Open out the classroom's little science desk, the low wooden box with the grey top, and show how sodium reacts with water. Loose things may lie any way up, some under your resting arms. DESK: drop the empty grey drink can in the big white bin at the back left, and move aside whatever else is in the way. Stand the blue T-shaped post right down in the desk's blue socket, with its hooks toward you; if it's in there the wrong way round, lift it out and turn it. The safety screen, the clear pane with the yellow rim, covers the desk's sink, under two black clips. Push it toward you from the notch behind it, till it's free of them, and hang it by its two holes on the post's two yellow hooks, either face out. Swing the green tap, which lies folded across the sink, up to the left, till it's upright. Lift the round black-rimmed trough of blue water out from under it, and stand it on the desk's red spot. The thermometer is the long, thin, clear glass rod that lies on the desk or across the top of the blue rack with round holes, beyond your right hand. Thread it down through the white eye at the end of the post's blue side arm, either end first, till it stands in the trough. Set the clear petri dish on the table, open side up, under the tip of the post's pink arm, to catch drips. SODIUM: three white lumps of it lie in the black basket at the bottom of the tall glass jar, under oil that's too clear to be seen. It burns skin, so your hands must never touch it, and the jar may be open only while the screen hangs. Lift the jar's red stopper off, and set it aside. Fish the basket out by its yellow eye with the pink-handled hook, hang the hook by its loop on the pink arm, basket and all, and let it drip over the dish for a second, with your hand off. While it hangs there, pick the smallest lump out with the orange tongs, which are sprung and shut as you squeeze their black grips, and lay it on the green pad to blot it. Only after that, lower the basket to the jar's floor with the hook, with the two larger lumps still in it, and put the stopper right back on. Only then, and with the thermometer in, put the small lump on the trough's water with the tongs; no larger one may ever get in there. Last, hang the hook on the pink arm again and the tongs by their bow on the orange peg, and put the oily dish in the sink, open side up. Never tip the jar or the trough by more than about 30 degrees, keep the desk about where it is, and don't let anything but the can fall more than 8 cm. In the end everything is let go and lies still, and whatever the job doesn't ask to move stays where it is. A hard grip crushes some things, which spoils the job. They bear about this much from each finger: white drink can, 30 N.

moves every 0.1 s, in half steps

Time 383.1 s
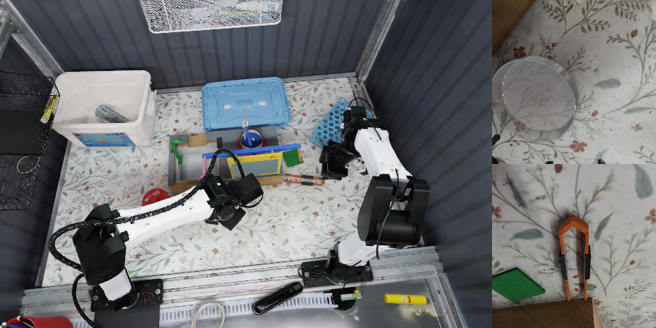C563 R551704349469595506484501401055 L477708316496598521577517438025

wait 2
R491522513506498500500
R484546527510496499500
R476568522508496499500
R471578512504494500500
R479558508
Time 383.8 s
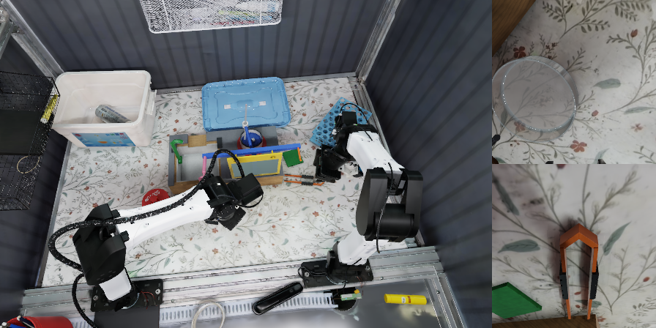C563 R548713350469595505486501401055 L477708316496598521577517438025

R485544509
R485540507
R488534501
R488536499500498500500
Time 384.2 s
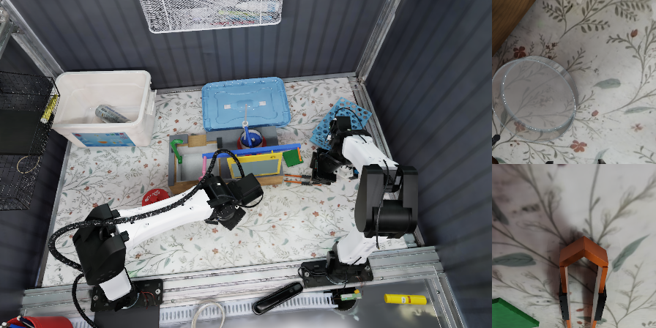C563 R546718351469595507487502401055 L477708316496598521577517438025

R490534501
R488534499
R490528495
R493524493
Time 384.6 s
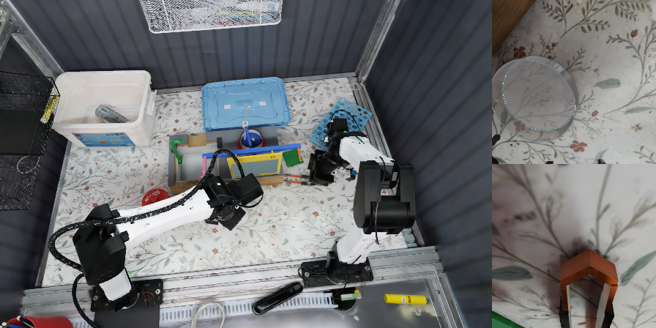C563 R545721352469595506487502401055 L477708316496598521577517438025

R493522491498498500500
R491526487
R491528485
R491526485496498500500
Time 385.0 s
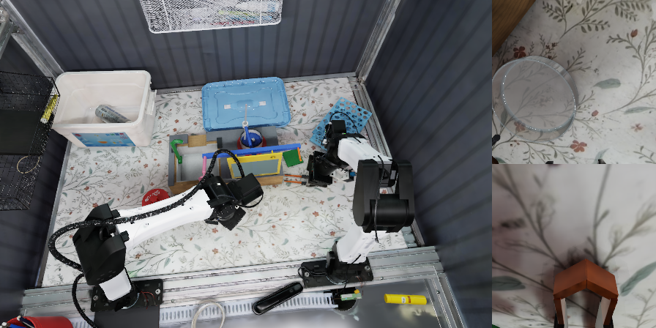C563 R544723351469595505487501401055 L477708316496598521577517438025

R493520487
R495516492
R497512492
R497512492
R497512490
